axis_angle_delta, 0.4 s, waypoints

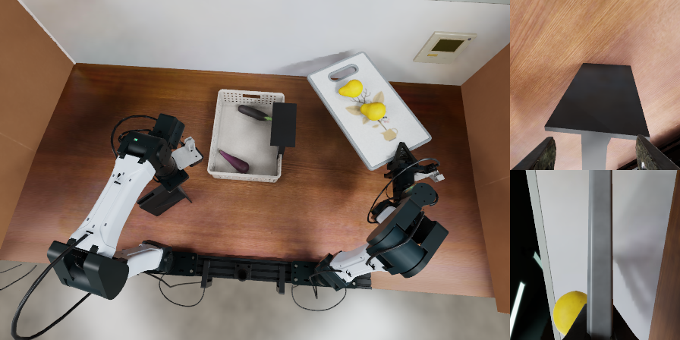R 377 -446 194, 100 -3 3, 3 2 -100, 10. L 235 220 191, 8 9 -99, -71 -70 -12, 50. Camera 6 -33 945, 33 2 -94, 7 -100 0

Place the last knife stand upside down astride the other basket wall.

right position: 0.0 0.0 0.0; gripper: 0.0
left position: -2.2 2.9 1.9; rotation: -0.72 0.54 -0.44 8.6; gripper: 4.9
